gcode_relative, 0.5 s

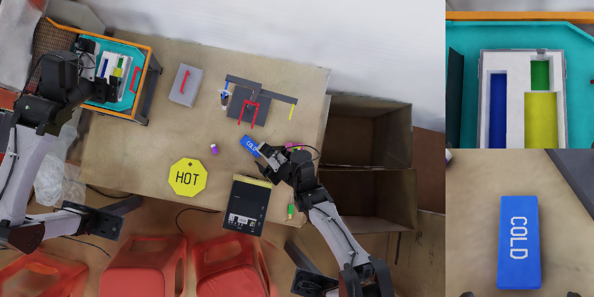R 361 -92 39, 31 64 -70, 90 -43 0, 61. L 431 402 227, 56 2 -83, 4 -100 1, 91. Camera 290 26 1010, 6 2 -100, 28 -96 0

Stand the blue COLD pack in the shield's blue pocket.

T1 G91 G1 X6.2 Y8.3 Z-13.1 A-0.3 B0.3 C0.2 S60.0
T2 G91 G1 X0.0 Y0.0 Z0.0 A0.0 B0.0 C0.0 S91.6
